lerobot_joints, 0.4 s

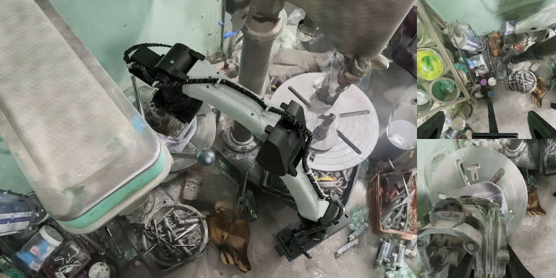R joints 28 124 128 -88 8 88, 396 -128 157, 16 -6 -99, -86 -49 -11, 32. L joints 13 77 98 -84 6 11, 272 356 284, 46 0 -89, 1 -100 1, 94. Camera -11 18 947, 36 -20 -91, -49 -87 0
{"right_j1.pos": 27.6, "right_j2.pos": 124.2, "right_j3.pos": 128.3, "right_j4.pos": -87.5, "right_j5.pos": 7.5, "right_j6.pos": 88.0, "right_grip.pos": 34, "left_j1.pos": 13.2, "left_j2.pos": 76.7, "left_j3.pos": 97.8, "left_j4.pos": -84.3, "left_j5.pos": 6.2, "left_j6.pos": 11.2, "left_grip.pos": 100}

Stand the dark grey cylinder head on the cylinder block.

{"right_j1.pos": 28.1, "right_j2.pos": 123.4, "right_j3.pos": 125.4, "right_j4.pos": -85.4, "right_j5.pos": 7.3, "right_j6.pos": 87.8, "right_grip.pos": 54, "left_j1.pos": 13.2, "left_j2.pos": 76.7, "left_j3.pos": 97.8, "left_j4.pos": -84.3, "left_j5.pos": 6.2, "left_j6.pos": 11.2, "left_grip.pos": 100}
